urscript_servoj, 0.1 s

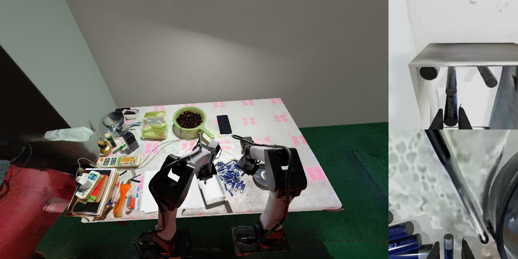R joints 0 108 57 -33 7 46, 329 -218 19, 11 -11 -99, -72 -69 0, 20. L joints -33 110 71 -51 1 -45, 282 13 58, 0 -1 -100, 21 -98 1, 14. Camera -110 64 904, 65 -1 -76, -5 -100 -3
servoj([-0.0025, 1.8809, 0.9939, -0.5834, 0.1205, 0.8039]) # right
rq_move(199) # right
servoj([-0.5820, 1.9184, 1.2398, -0.8939, 0.0167, -0.7923]) # left
rq_move(217) # left

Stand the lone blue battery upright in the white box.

servoj([-0.0069, 1.8916, 0.9939, -0.5848, 0.1184, 0.8057]) # right
rq_move(237) # left
